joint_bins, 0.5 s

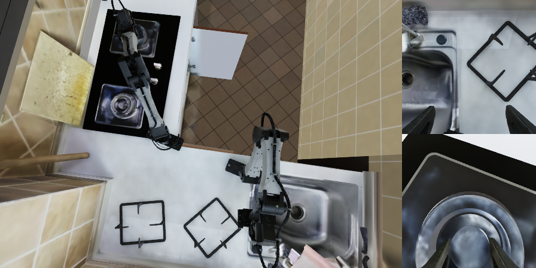R joints -141 142 117 -26 0 0, -482 -631 53, -48 -40 -78, -64 77 0, 45. L joints 15 51 58 -67 0 0, 201 285 214, 47 14 -87, 27 -96 0, 83. Camera 53 3 1070, -14 -6 -99, -38 92 0

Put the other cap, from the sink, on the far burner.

128 129 130 126 128 128 156 128 128 128 128 128 128 228
